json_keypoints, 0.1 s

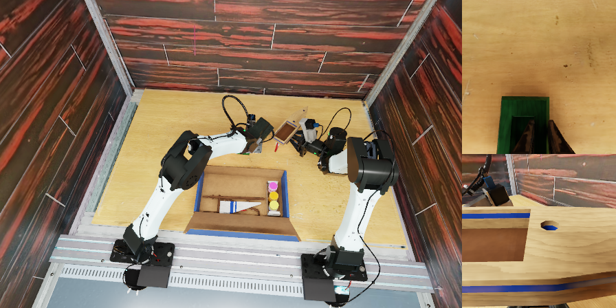R 466 -183 95, 57 80 -16, 81 -58 -1, 20. L 461 -21 30, 62 0 -79, -2 -100 -1, 14. Camera -159 16 883, 55 3 -84, 7 -100 1
{"right": {"points": [397.6, -279.0, 113.8, 450.3, -171.0, 95.2, 482.5, -194.1, 94.7]}, "left": {"points": [387.0, -21.3, 124.1, 460.5, -38.1, 29.3, 461.1, -4.1, 29.8]}}

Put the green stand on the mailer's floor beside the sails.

{"right": {"points": [397.6, -279.0, 113.7, 455.8, -174.9, 95.0, 477.0, -190.2, 94.7]}, "left": {"points": [381.3, -7.0, 177.4, 449.2, -28.9, 80.4, 453.2, -9.3, 80.8]}}
